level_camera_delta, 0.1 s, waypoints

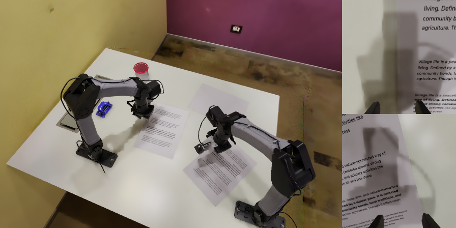R 208 851 372, -5 100 4, -42 -6 91, 46. L -136 873 545, -1 100 0, 95 1 -32, 41. Camera 916, 0 84 55, 100 -1 0

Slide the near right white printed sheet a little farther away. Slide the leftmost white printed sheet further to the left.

R484510502497482495494 L500499500500500500499
